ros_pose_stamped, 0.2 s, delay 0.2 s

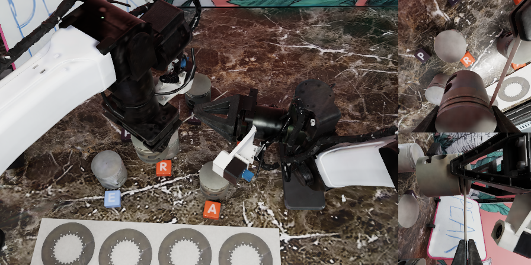R 343 11 159, 19 98 0, 4 -1 100, 2. L 298 99 160, 1 -1 -100, -62 -79 0, 57. Camera 5 0 713, 48 2 -88, 1 -100 -2
right_pose: {position: {x: 0.3435, y: 0.0108, z: 0.1587}, orientation: {x: 0.081, y: 0.703, z: 0.704, w: 0.056}}
right_gripper: {position: 0.0021}
left_pose: {position: {x: 0.2976, y: 0.0988, z: 0.1605}, orientation: {x: 0.945, y: -0.327, z: 0.006, w: 0.002}}
left_gripper: {position: 0.0574}

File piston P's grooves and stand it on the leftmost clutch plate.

right_pose: {position: {x: 0.3533, y: 0.0055, z: 0.1544}, orientation: {x: 0.095, y: 0.704, z: 0.699, w: 0.080}}
right_gripper: {position: 0.0000}
left_pose: {position: {x: 0.2921, y: 0.1019, z: 0.1594}, orientation: {x: 0.652, y: -0.758, z: -0.005, w: -0.004}}
left_gripper: {position: 0.0168}
